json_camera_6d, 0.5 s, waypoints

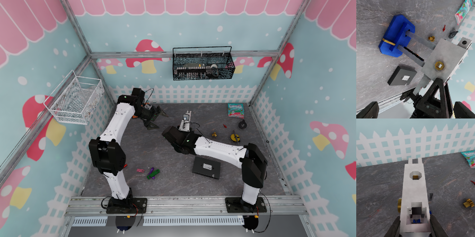R 43 44 817, 18 -46 87, 98 15 -12, 31. L -90 16 807, 71 36 61, 61 -74 -28, 84. Camera 876, 0 -63 -78
{"right": {"position": [0.043, 0.044, 0.817], "rotation": [0.075, -0.873, -0.483, 0.981, 0.153, -0.123], "gripper": 0.031}, "left": {"position": [-0.090, 0.016, 0.807], "rotation": [-0.345, -0.573, 0.744, 0.614, -0.737, -0.283], "gripper": 0.084}}

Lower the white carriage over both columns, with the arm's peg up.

{"right": {"position": [0.043, 0.086, 0.869], "rotation": [0.072, -0.874, -0.480, 0.981, 0.149, -0.125], "gripper": 0.017}, "left": {"position": [-0.090, 0.016, 0.807], "rotation": [-0.345, -0.574, 0.743, 0.613, -0.737, -0.284], "gripper": 0.085}}
